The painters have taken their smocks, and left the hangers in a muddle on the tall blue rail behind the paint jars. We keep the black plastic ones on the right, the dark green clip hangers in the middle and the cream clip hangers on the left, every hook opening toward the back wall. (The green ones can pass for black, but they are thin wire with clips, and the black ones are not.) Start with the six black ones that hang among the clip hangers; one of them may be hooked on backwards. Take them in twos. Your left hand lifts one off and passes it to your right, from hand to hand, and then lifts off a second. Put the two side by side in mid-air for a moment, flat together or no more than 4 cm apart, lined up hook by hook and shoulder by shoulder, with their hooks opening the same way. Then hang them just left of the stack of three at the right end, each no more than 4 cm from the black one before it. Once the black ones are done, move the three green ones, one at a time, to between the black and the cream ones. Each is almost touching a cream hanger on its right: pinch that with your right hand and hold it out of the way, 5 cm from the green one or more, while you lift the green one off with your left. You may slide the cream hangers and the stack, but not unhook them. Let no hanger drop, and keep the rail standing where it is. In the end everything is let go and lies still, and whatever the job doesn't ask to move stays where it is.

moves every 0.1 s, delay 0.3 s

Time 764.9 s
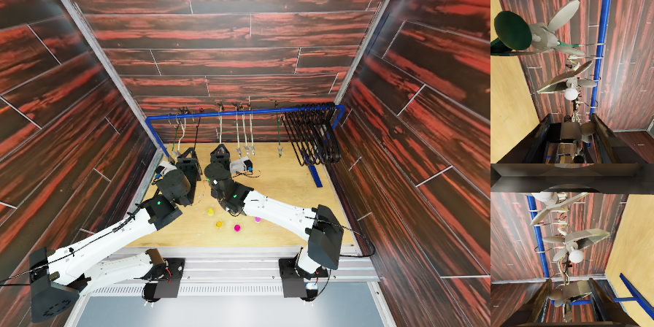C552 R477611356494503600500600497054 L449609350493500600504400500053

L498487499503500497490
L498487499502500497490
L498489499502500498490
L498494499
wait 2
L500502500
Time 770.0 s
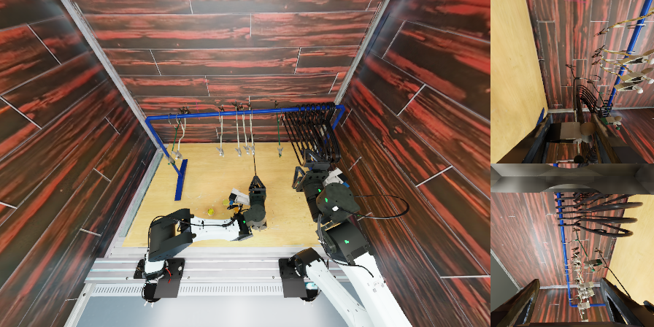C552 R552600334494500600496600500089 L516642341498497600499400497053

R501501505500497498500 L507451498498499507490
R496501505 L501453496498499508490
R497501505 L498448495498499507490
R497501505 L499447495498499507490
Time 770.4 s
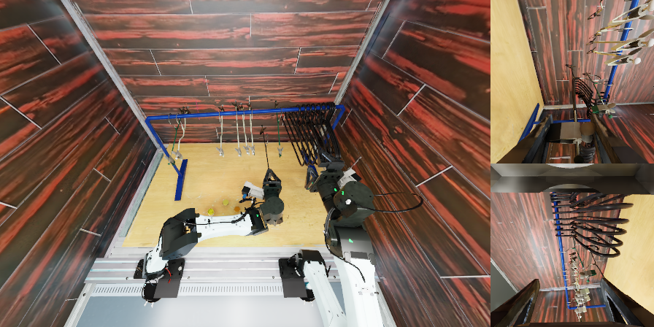C552 R559601334493502600496600497089 L525630342498497600502400498053

R497501505 L499448495498499507490
R497501505 L499452495498500505490
R497501505 L498457495498499504490
R497500504 L498473495499499502490
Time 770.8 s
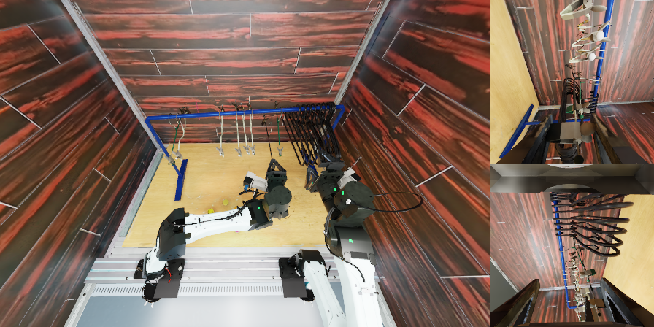C552 R559601334493502600496600497089 L526612343498498600503400498053

R497499503 L499489495500499499490
R497498501 L503508496
R498497500 L504511496499500503490
R499498500 L504511496499500503490
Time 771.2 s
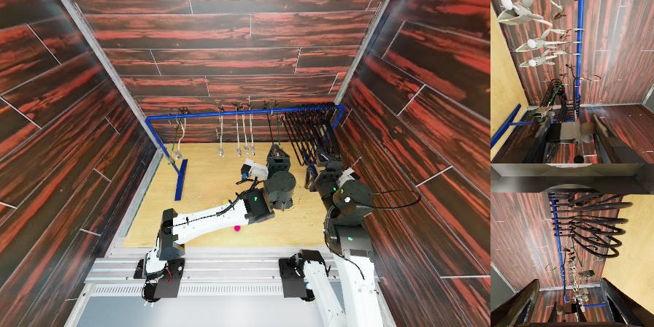C552 R559602335493504600497600496089 L524597342498496600499400496053

L504511496499500503490
L503509496
L503508496
L503506496
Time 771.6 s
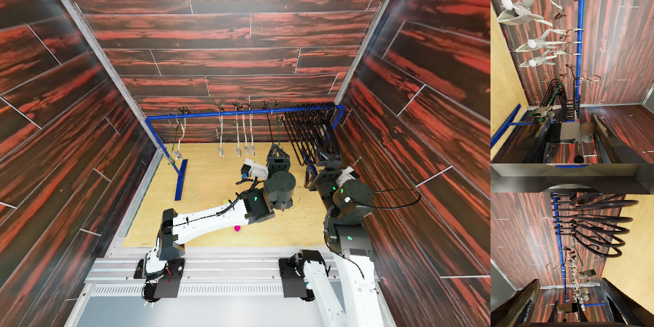C552 R558601335492502600498600497089 L524598342498497600500400497053

L502503496
L501502498
hold
hold
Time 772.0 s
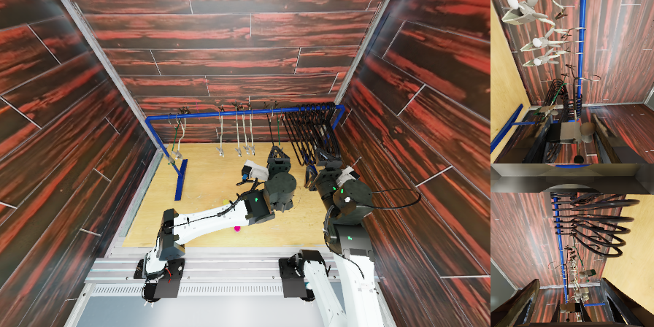C552 R558601335491502600498600498089 L525599342498497600501400497053

hold
L503503515499501501490
L505505528498504502490
L505504535499503501490
L504504539499502500490
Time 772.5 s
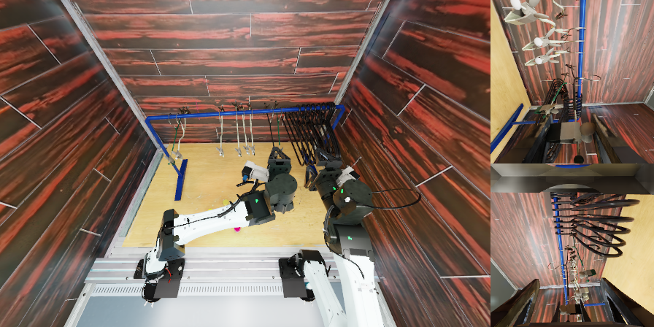C552 R558601335491502600498600498089 L525600341498497600502400497053

L507514535500501499490
L511521528
L512525520500503498490
L511523517501502496490
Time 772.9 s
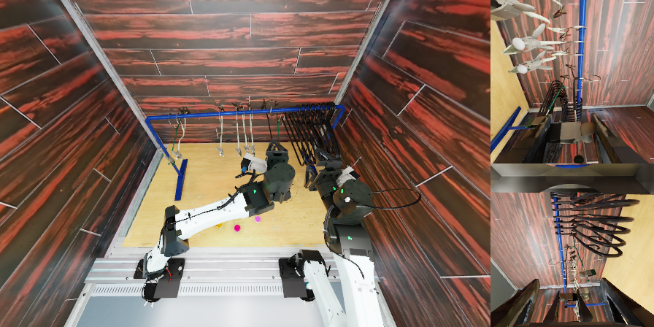C552 R558601335491502600498600498089 L524599351497497600501400497053

L509525511501502496490
L508528508501501496490
L507525506500501499490
L505514505500501500490
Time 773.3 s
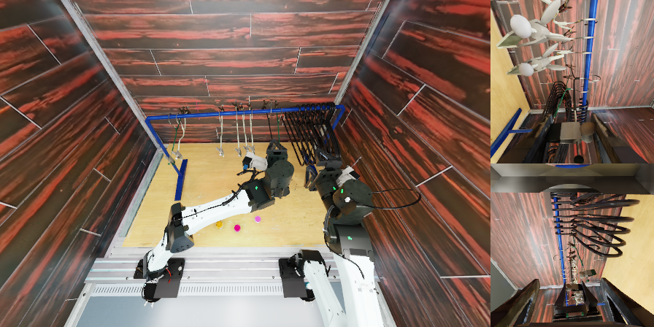C552 R558601335491502600498600498089 L525604355498497600501400497053

L504506505500501499538
L504505505500501499538
L504504502500501499526
L503502499
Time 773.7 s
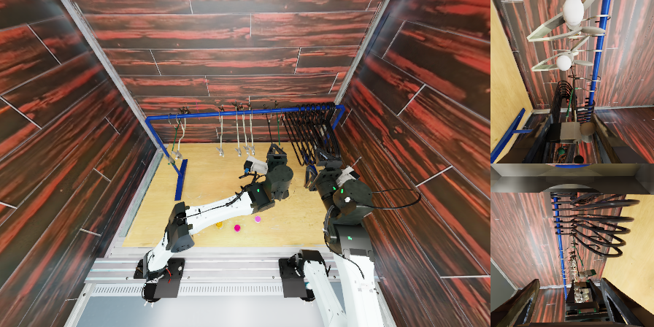C552 R558601335491502600498600498089 L526609355498498600502400498064

L501501486500499498500
R499501500 L497501475501497497500
R500501500 L492500456501497497500
R502502501499502501500 L487493442501498495500
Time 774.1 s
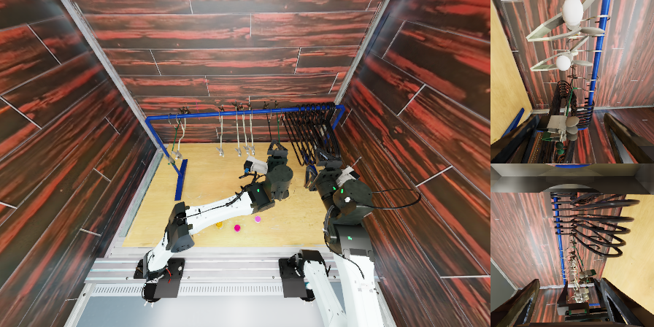C552 R558601335491502600498600498089 L526609355498498600501400498090

R499503502499507501500 L460482456502500492500
R497504503499513501500 L436476477503500489500
R480500502501514501500 L417480494502499491500
R471497501503515502500 L413482503502498492500
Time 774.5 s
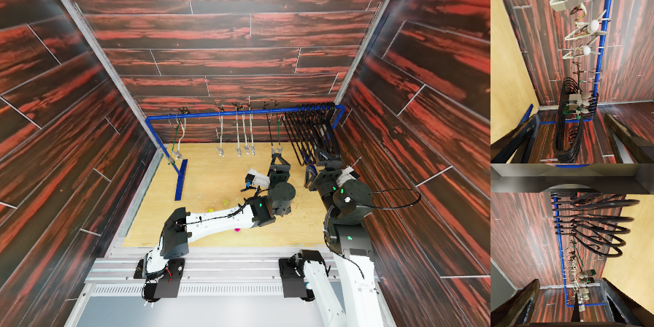C552 R558601335492502600498600498089 L526615338500498600505400498090

R457495501504515504500 L417491501501499496500
R452494502504516506500 L424499498500501499500
R441498502502514506500 L427503497499502501500
R435499502502512506500 L428504497499502501500
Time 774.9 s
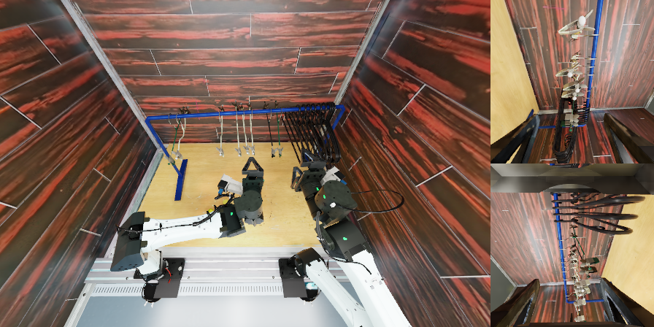C552 R541600334490501599497600499089 L497611336497498600501400498090

R431495500502509506500 L428506497498502502500
R430492499503507507500 L430509497498503503500
R429492498503505507500 L431512497497504505500
R427493497502504506500 L433514497496505505500
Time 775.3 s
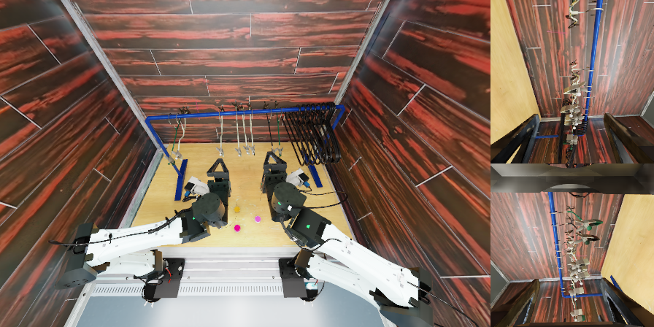C552 R512606336491503600501600497089 L471611334495498600501400498090

R424497498501504503500 L438517497494508505500
R422501498500503501500 L443519496493511505500
R422505498499503499500 L447521496493512504500
R421509497499502497500 L450521495492514503500
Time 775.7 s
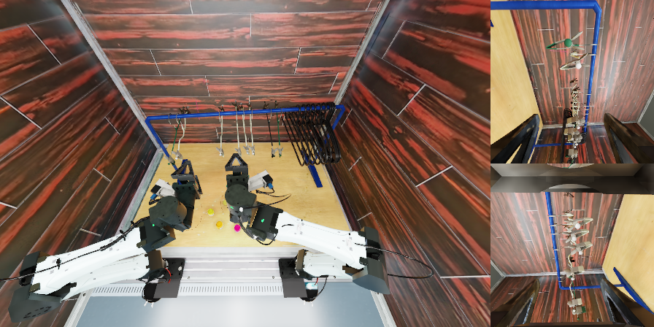C552 R484607335490502600499600498089 L444611332494497600501400497090

R422510497499502496500 L458515496494514501500
R424513497498502494500 L468510496495514499500
R438512499498501494500 L475507499497508499500
R452512500499501495500 L474503500499500499500
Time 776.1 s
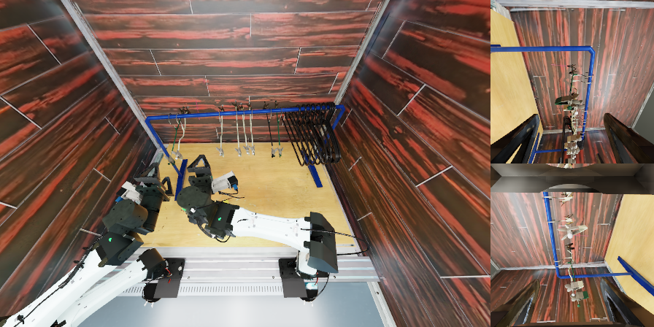C552 R456608334490502599498600498089 L417611330492496600501400496090

R476508501499501496500 L488501501
R491504501500501498500 L499501501500503499500
R499504500499501497500 L505501501500505498500
R500504500500501497500 L504501501500504498500
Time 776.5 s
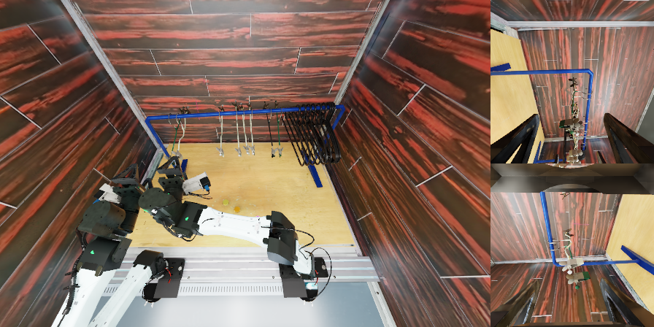C552 R438609335489502599498600498089 L405612329488497599502400497090

R500504500500501497500 L503500500
R500504500500501497500
R500504500499501497500
R500505500499501496500
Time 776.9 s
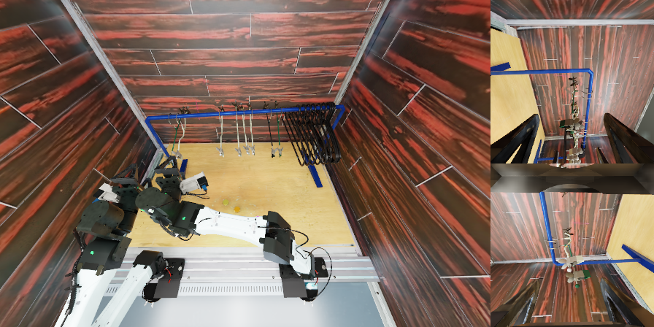C552 R438609335489502599498600498089 L406612329491497600501400497090

R500505500499501497500
R500503500
R499502500
hold
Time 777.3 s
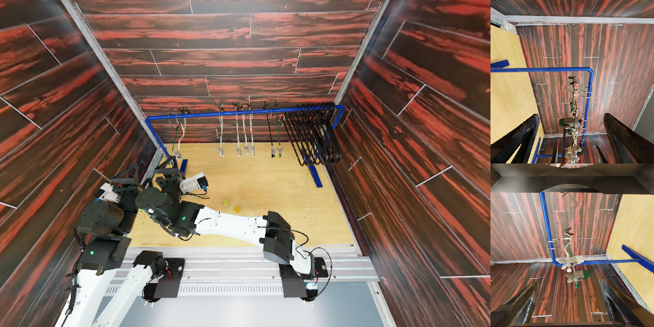C552 R438609335490502599499600498089 L407612329493497600500400497090

R498501500
R498503499
R498504499
R498504499
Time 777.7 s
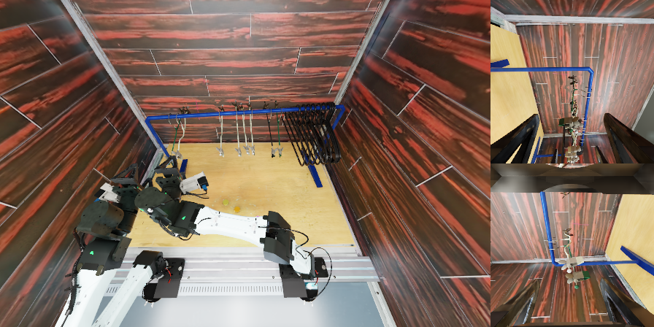C552 R438609335490502599500600497089 L407612329493497600500400497090

R499502499
hold
hold
hold
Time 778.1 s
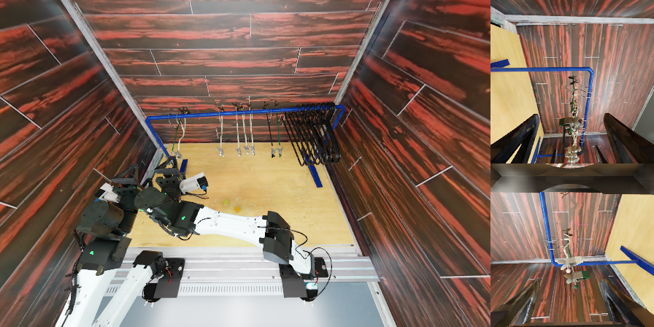C552 R438610335490503600500600497089 L407612329493497600500400497090

R496506514499501497500
R492512529497503495500
R490509541498502496500
R493506547499501497500
R498503544
R499498536
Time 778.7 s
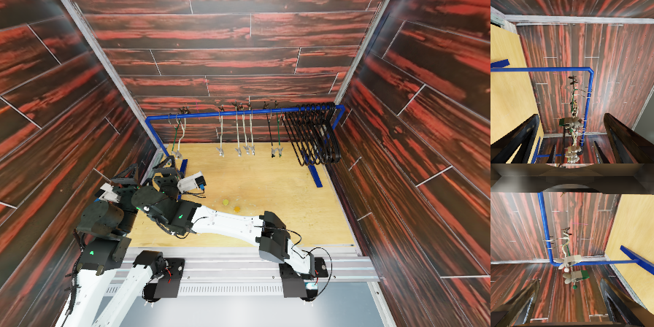C552 R435611338492503600500600497089 L407612329493497600500400497090

R500494519500499500500 L499500500
R500492506501499501500
R499494499501499500460
R499497499500499499460 L502501500
